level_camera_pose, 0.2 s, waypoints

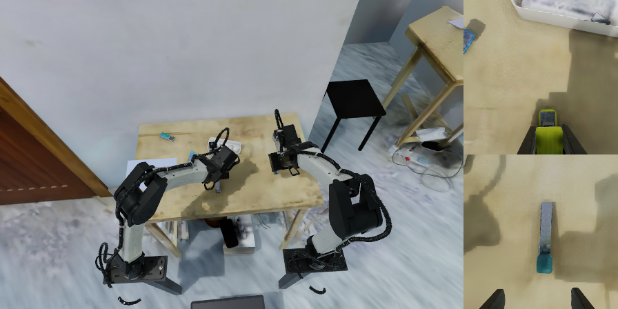R 169 857 524, -11 90 42, 97 2 23, 53. L -82 912 522, -4 84 54, 100 -1 10, 20. Camera 959, -2 84 55, 100 2 0
R542714381489590542597502523053 L480728380496584554600499510020

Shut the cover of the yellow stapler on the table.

R544718380491592539598500521054 L477733377494593537599502512000
